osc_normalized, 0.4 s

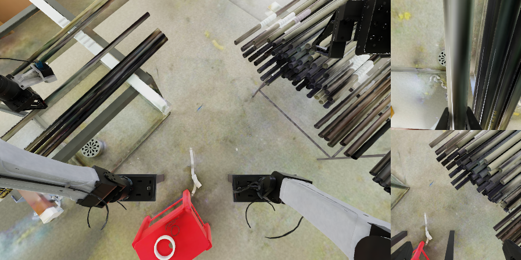R 276 -271 302, 46 1 -89, 0 -100 -1, 95. L 266 504 61, 1 6 -100, -63 -77 -5, 17. Camera 65 -10 539, 23 1 -97, 0 -100 -1

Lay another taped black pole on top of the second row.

[0.000, 0.000, 0.000, 0.000, 0.000, 0.000, -1.00, -0.168, -0.139, -0.040, -0.048, 0.031, -0.005, 1.00]
